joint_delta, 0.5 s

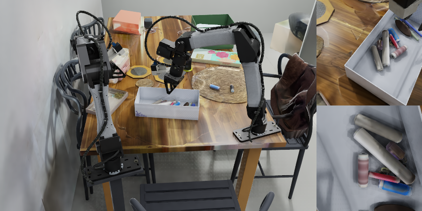R joints 45 106 88 -60 -4 1, 270 -19 117, 10 20 -97, 71 -70 -7, 37. L joints 1 106 91 -73 54 80, 354 179 192, 3 -81 -58, -99 -12 11, 37. Camera -790 398 873, 76 -26 -60, -33 -95 -1

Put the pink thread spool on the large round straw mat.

R516534531515509526491 L534539565408522583501
